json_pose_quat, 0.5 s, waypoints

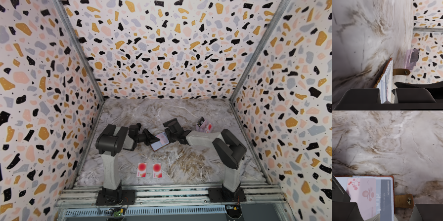R 348 -3 25, 59 35 -73, 49 -87 -2, 23. L 336 79 27, 40 -84 -36, 18 -31 93, 1. Camera -133 61 883, 66 -4 -75, -3 -100 3
{"right": {"position": [0.348, -0.003, 0.025], "rotation": [0.104, -0.899, -0.232, -0.355], "gripper": 0.023}, "left": {"position": [0.336, 0.079, 0.027], "rotation": [0.553, 0.802, 0.192, 0.115], "gripper": 0.001}}

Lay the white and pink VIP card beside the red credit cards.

{"right": {"position": [0.342, -0.012, 0.017], "rotation": [0.090, -0.906, -0.237, -0.339], "gripper": 0.024}, "left": {"position": [0.340, 0.079, 0.029], "rotation": [0.555, 0.801, 0.190, 0.121], "gripper": 0.000}}
